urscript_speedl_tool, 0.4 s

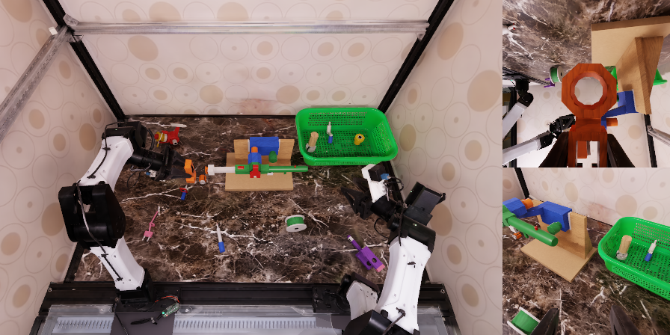R 291 678 361, -53 36 77, 83 2 56, 43. L -206 729 446, 83 56 3, 3 -10 99, 30. Camera 912, 0 85 53, 100 0 0

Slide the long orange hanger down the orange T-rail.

speedl(in_tool([0.000, 0.000, 0.000, 0.00, 0.00, 0.00]), a=5) # right
rq_move(132) # right
speedl(in_tool([-0.024, -0.014, 0.025, 0.00, -0.04, -0.08]), a=5) # left
rq_move(255) # left
